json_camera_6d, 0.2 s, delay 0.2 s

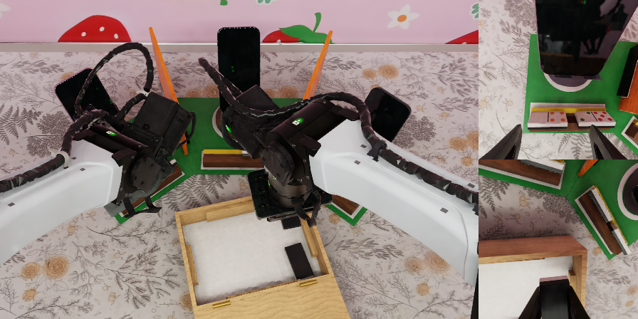R 69 65 727, 4 33 94, 98 -21 3, 27. L -178 26 783, -29 5 95, 76 -59 26, 69. Camera 759, 0 -53 -85
{"right": {"position": [0.069, 0.065, 0.727], "rotation": [-0.213, -0.920, 0.329, 0.976, -0.214, 0.034], "gripper": 0.027}, "left": {"position": [-0.178, 0.026, 0.783], "rotation": [-0.578, -0.804, -0.139, 0.761, -0.593, 0.262], "gripper": 0.069}}

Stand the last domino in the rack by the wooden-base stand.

{"right": {"position": [0.057, 0.043, 0.705], "rotation": [-0.026, -0.986, 0.166, 0.981, 0.006, 0.192], "gripper": 0.016}, "left": {"position": [-0.133, 0.015, 0.746], "rotation": [-0.705, -0.707, 0.054, 0.703, -0.688, 0.179], "gripper": 0.076}}
